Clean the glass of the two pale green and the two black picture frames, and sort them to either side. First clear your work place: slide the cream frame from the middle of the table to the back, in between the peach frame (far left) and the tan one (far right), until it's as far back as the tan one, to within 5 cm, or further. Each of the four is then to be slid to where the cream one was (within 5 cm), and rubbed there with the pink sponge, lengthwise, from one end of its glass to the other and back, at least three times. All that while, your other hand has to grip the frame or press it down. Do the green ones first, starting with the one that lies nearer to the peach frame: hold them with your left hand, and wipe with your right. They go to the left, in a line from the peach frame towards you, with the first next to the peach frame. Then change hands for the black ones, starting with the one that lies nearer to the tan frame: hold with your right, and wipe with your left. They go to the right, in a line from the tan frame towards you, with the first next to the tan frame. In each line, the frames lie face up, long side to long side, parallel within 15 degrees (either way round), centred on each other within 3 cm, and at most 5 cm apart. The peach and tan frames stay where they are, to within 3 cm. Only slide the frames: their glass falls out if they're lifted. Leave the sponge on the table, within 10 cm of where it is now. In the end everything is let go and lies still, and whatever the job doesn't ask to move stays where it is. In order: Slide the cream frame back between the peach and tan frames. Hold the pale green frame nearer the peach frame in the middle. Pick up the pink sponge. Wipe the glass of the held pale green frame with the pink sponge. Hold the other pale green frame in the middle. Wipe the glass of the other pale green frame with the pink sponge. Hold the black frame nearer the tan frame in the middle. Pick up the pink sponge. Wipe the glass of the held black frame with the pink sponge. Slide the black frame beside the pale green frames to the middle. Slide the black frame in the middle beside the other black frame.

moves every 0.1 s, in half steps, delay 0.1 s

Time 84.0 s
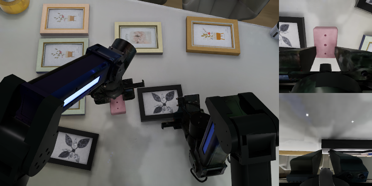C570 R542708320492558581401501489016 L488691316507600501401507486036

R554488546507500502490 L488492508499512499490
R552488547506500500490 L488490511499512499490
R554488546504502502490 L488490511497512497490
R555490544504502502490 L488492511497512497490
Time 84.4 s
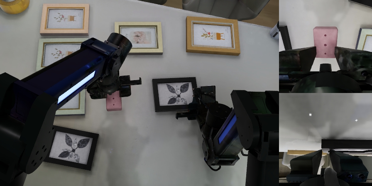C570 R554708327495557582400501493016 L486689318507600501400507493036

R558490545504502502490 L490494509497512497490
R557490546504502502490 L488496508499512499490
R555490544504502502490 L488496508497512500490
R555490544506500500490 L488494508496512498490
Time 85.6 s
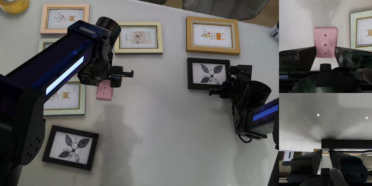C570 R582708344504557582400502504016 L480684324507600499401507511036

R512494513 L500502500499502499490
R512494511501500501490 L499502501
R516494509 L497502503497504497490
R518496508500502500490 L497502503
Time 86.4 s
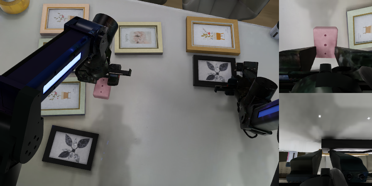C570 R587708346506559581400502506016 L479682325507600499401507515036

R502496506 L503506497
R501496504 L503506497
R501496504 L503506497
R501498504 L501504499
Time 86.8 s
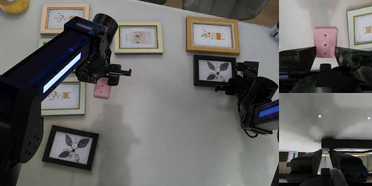C570 R588708346506559581400502506016 L479683325507600498401508515036

R501498504
hold
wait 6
R499496501500500500526
R499494501500500500526
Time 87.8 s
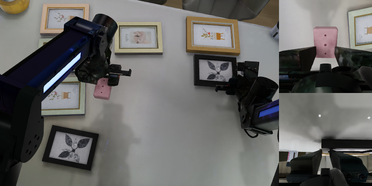C570 R588708346506558581400502506018 L479683325508600498401508514036

R490468498500490500521
R478442496500476503500
R457438490503470503500
R437452483503468503500
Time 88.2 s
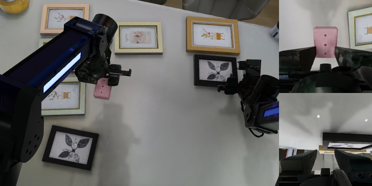C570 R587702345502559581400503500040 L479683325508600498401508514036

R419478473500468503500
R414482475501470504500
R416484475504472504500
R416486475504474504500
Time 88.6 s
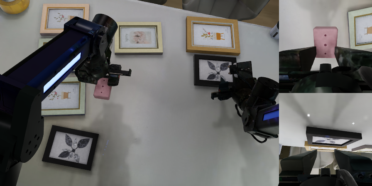C570 R575699340488560579401502483040 L479683325508600498401508514036

R418486477505476503500
R418486477505476503500
R418486477505476503500
R418486477503476503500
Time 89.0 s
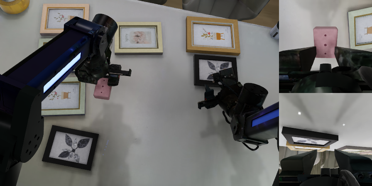C570 R562699334477560577404502470040 L479683325508600498401508514036

R416488475503476503500
R418488474504474504500
R419488473504476504500
R419488473504476504500
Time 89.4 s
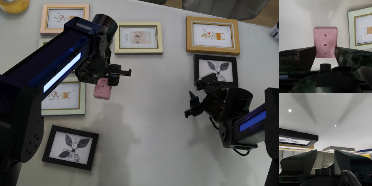C570 R548700329467560573409501458040 L479683325508600498401508514036

R417488472505476503500
R417488472504476504500
R418488471504476504500
R418488471502476506500
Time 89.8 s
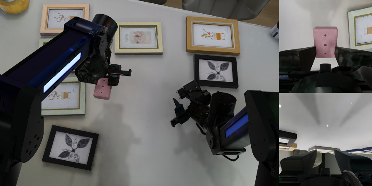C570 R535700323458560568415502447040 L479683325508600498401508514036

R418488471504476504500
R420488470503476503500
R420490470501476504500
R421490468501476504500
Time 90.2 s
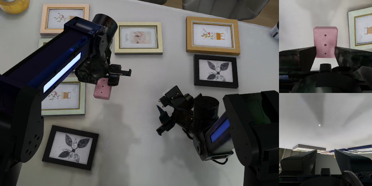C570 R521700318449560562423502436040 L479683325508600498401508514036

R420490467501476504500
R418492465501476504500
R420492464500476506500
R421492466500476506500
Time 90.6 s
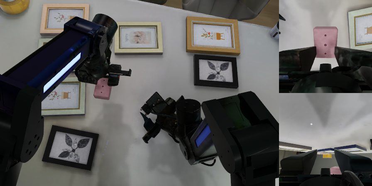C570 R508700312442560555432502426040 L479683325508600498401508514036

R420492467500476506500
R420494467500476506500
R421494466498476504500
R423494464498476504500
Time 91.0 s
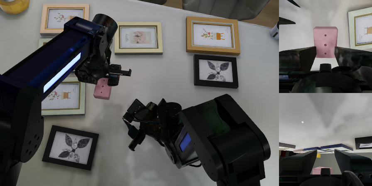C570 R494700306434559547443502418040 L479683325508600498401508514036

R420494464498476504500
R421494463498476504500
R421494463498476504500
R426496464498478504500
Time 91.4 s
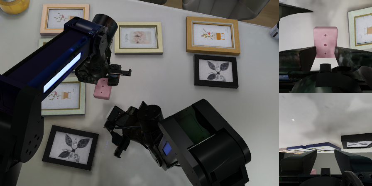C570 R481701301429559538454502411040 L479683325508600498401508514036

R449496473498484504500
R458498476498484504500
R459498481498482504500
R455498476498480504500
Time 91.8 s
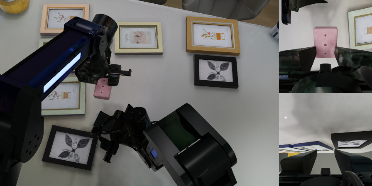C570 R472702297426559531462502407040 L479683325508600498401508514036

R462496478498484504500
R474496483498490504500
R480500486498488504500
R482502489498486504500
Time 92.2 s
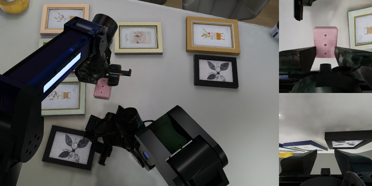C570 R468703295424559526469502405040 L479683325508600498401508514036

R482504486497484505500
R482504486497484505500
R484504488498484504500
R484502488497484503500
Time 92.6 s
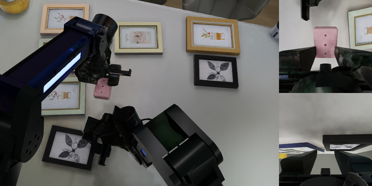C570 R466705294422559520475501403040 L479683325508600498401508514036

R488498489497488503500
R492494491498492504500
R493492493498496504500
R492492494498496504500
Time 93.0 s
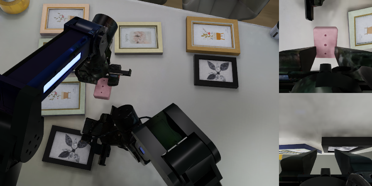C570 R465707293421559517480501402040 L479683325508600498401508514036

R492490494498496504500
R492490494498496504500
R493492495
R495492497
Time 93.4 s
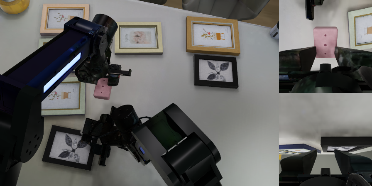C570 R464706292421559516481500402040 L479683325508600498401508514035

R496494498
R497496500
hold
hold
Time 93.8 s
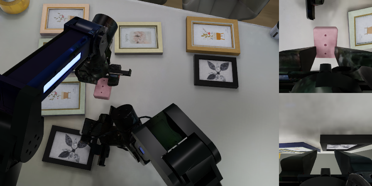C570 R464705292420558515481500402040 L479683325508600498401508514035

R500506500
R500512500
R500518497
R501520499500498500500
R500512500
R501506501501498501460
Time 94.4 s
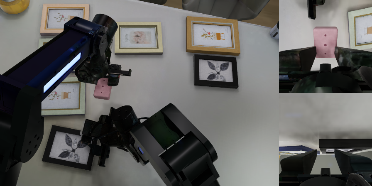C570 R464708292420558514482499402040 L479683325508600498401508514035

R501502501501500501460
R503504503500500500473
R503504500501500499484
R503504500501500499484
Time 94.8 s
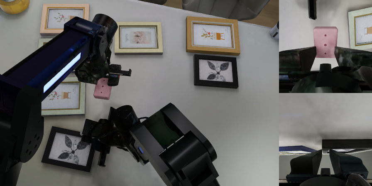C570 R464708292420558514482499402016 L479683325508600498401508514035

R503504500501500499484
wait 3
R503504500
hold
hold
R508498501
R513496499503498500490
R531496499
R545494503501496501490
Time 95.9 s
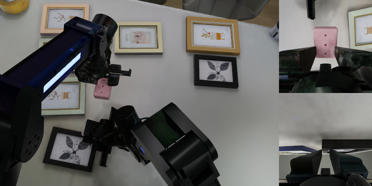C570 R465708292419557514483500401016 L479683325508600498401508514035

R558494508
R565496510499496501490
R567496513
R569496514499494501490
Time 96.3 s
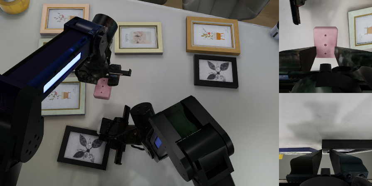C570 R476708294419557513484501401016 L479683325508600498401508514035

R568496520
R565496522
R562496528
R562498533
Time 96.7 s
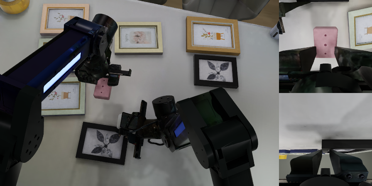C570 R489708298419557512486500401016 L479683325508600498401508514035

R561498539
R557498540
R556500542
R553500544
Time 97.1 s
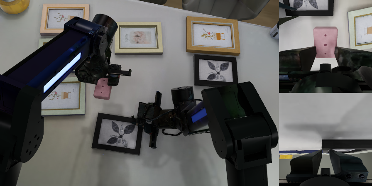C570 R500708306418557512486500401016 L479683325508600498401508514035

R552500547500500500490
R551500551
R549498553
R546498552500502497490
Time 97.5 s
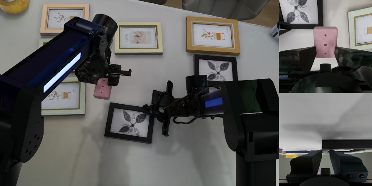C570 R509708315418556512486500401016 L479683325508600498401508514035

R537498542
R529498533499502496490
R516498518
R508498509
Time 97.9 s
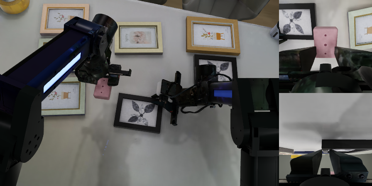C570 R515708322419557513486501401015 L479683325508600498401508514035

R503498503499502499527
R503498503499502499527
R503498503497502500521
hold
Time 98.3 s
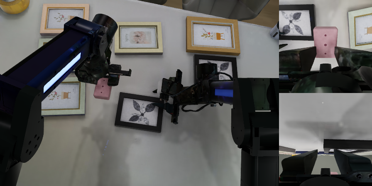C570 R516708323419557514486503401039 L479683325508600498401508514035

hold
hold
hold
hold
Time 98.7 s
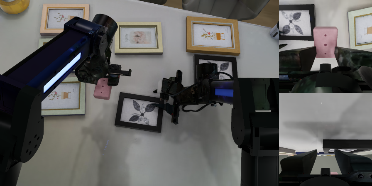C570 R516708323419558513485501401040 L479683325508600498401508514035

hold
R499470499
R497444497
R493434480
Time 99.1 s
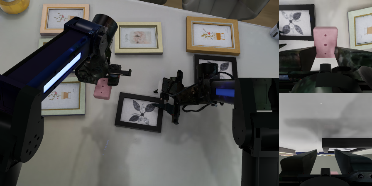C570 R516705323420558513485500401040 L479683325508600498401508514035

R488444460
R485470438
R481486434
R483498432
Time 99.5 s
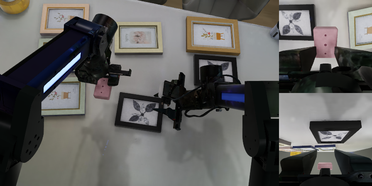C570 R515697314420558512484499401040 L479683325508600498401508514035

R482502438501500501500
R488500465
R489504472
R490508471
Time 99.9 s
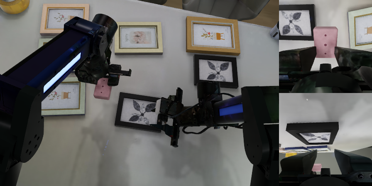C570 R513698304420558512484498401040 L479683325508600498401508514035

R489510467
R490508477
R494510487
R493512493
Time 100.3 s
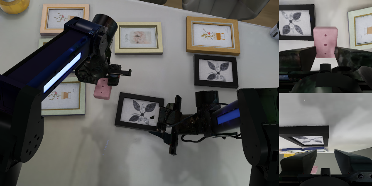C570 R513701299420558512484499401040 L479683325508600498401508514035

R495514494
R495512494
R495512494
R495512494
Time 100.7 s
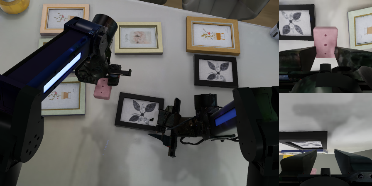C570 R512704298420558513484499401040 L479683325508600498401508514035

R495508497
R496502498
R494496500
R494496500
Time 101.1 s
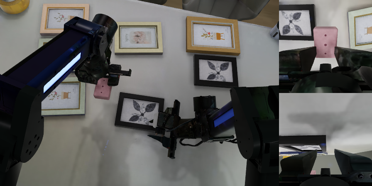C570 R512706297420558513484499401040 L479683325508600498401508514035

R494496500
R494496500
R496496498
R499496499
hold
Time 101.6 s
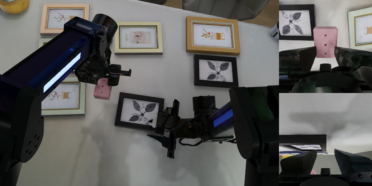C570 R512705297420558513484500401040 L479683325508600498401508514035

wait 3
R500512500 L522514491500498500490
R504524502499496501500 L542526484500496500490
R504520504500496500460 L558536475500494500490
R503508503501498501460 L559536477501494501490
